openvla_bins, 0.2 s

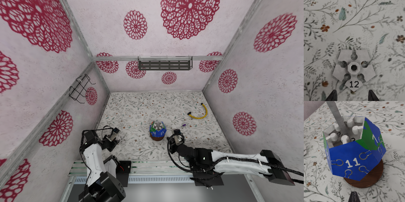R 112 261 640, -55 -24 80, 83 -19 52, 0. L -266 298 696, 31 18 93, 82 45 -36, 38. Camera 799, 0 -64 -77

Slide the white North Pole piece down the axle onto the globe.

128 128 128 128 128 128 0 132 132 143 127 129 130 106
